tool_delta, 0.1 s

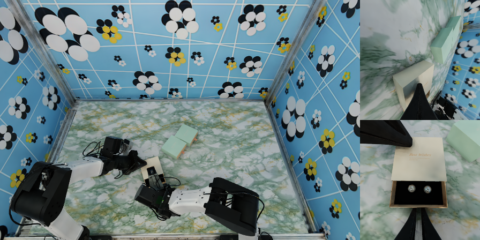R -92 887 298, -21 78 58, 94 0 34, 10. L -158 858 405, 70 66 28, 63 -75 21, 0. Camera 905, 1 80 61, 100 -1 0

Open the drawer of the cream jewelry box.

R490503491499497499494 L497491501504499496500
